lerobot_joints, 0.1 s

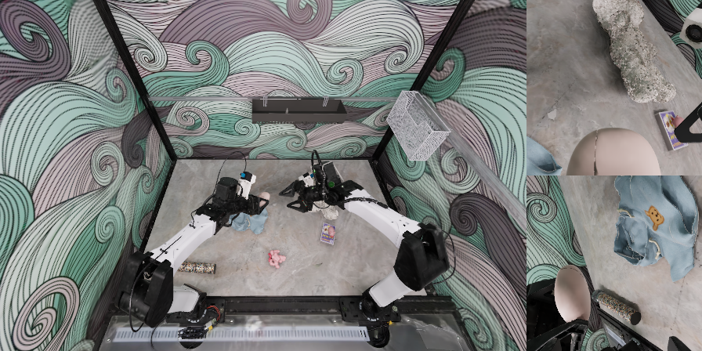R joints 26 94 74 -28 -39 63, 333 -19 205, 20 80 -57, -25 -52 -81, 65. L joints -23 78 51 -7 28 -16, 335 76 195, 50 -72 -48, -53 -70 48, 51. Camera -120 74 881, 64 -1 -76, -1 -100 0
{"right_j1.pos": 26.2, "right_j2.pos": 93.5, "right_j3.pos": 73.7, "right_j4.pos": -27.8, "right_j5.pos": -38.8, "right_j6.pos": 62.9, "right_grip.pos": 67, "left_j1.pos": -22.8, "left_j2.pos": 77.8, "left_j3.pos": 51.3, "left_j4.pos": -6.7, "left_j5.pos": 27.5, "left_j6.pos": -16.1, "left_grip.pos": 53}

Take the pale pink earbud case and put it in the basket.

{"right_j1.pos": 26.6, "right_j2.pos": 92.7, "right_j3.pos": 75.7, "right_j4.pos": -24.4, "right_j5.pos": -38.9, "right_j6.pos": 62.0, "right_grip.pos": 68, "left_j1.pos": -22.7, "left_j2.pos": 77.7, "left_j3.pos": 51.2, "left_j4.pos": -7.0, "left_j5.pos": 27.5, "left_j6.pos": -16.1, "left_grip.pos": 48}
